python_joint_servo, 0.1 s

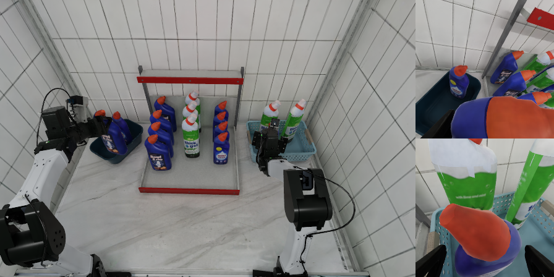R joints 10 111 65 24 21 7, 544 -327 140, 88 -30 -36, -31 -95 2, 91. L joints 14 90 79 -15 27 -6, 480 342 296, 88 -25 -40, -14 -95 29, 62. Camera -116 -57 900, 65 1 -76, 1 -100 0
right.servo_j([0.171, 1.941, 1.130, 0.414, 0.364, 0.129])
right.gripper.move(0.091)
left.servo_j([0.238, 1.578, 1.375, -0.256, 0.463, -0.099])
left.gripper.move(0.062)

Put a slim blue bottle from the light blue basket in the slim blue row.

right.servo_j([0.163, 1.980, 1.162, 0.427, 0.353, 0.123])
right.gripper.move(0.092)
left.servo_j([0.143, 1.409, 1.230, -0.217, 0.285, -0.173])
left.gripper.move(0.022)
